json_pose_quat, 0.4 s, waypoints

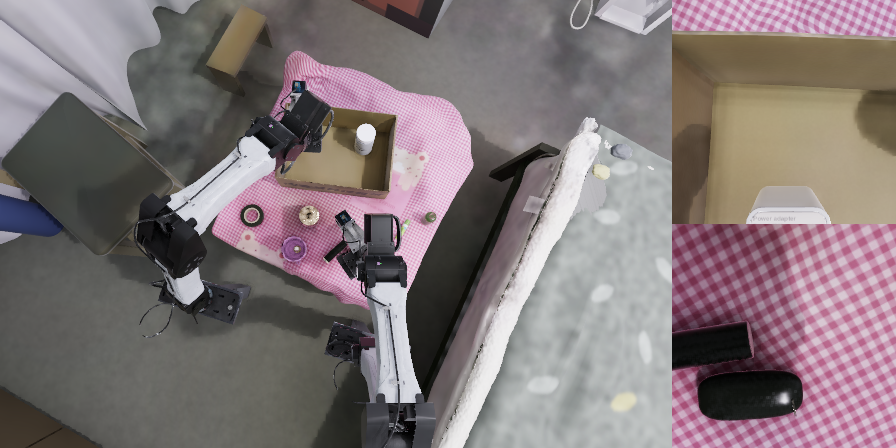R 238 -135 88, 19 19 -96, 78 -63 3, 81. L 468 80 140, 49 8 -87, 22 -97 3, 26. Camera 154 -94 930, 15 4 -99, 29 -96 0
{"right": {"position": [0.238, -0.135, 0.088], "rotation": [0.046, -0.894, -0.428, -0.129], "gripper": 0.081}, "left": {"position": [0.468, 0.080, 0.140], "rotation": [0.014, -0.960, -0.113, -0.257], "gripper": 0.026}}

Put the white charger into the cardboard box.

{"right": {"position": [0.215, -0.135, 0.078], "rotation": [0.067, -0.882, -0.450, -0.122], "gripper": 0.082}, "left": {"position": [0.509, 0.078, 0.066], "rotation": [0.035, -0.947, -0.150, -0.282], "gripper": 0.000}}
